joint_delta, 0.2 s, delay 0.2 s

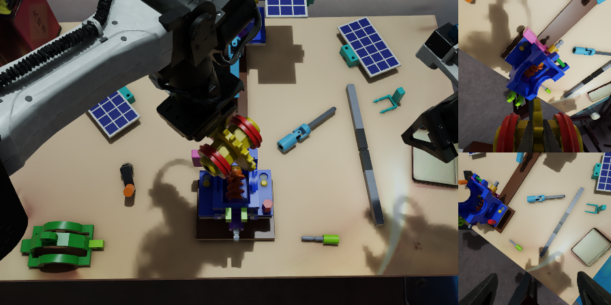R joints -7 82 63 -55 -24 -37, 301 -280 309, 29 38 -88, 57 -81 -16, 82. L joints -40 121 107 -72 9 -85, 310 18 276, -5 -16 -99, 71 -70 8, 10. Camera 12 -7 856, 41 0 -91, -1 -100 -1

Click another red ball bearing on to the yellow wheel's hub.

R500500500500501500501 L447453427593361590490
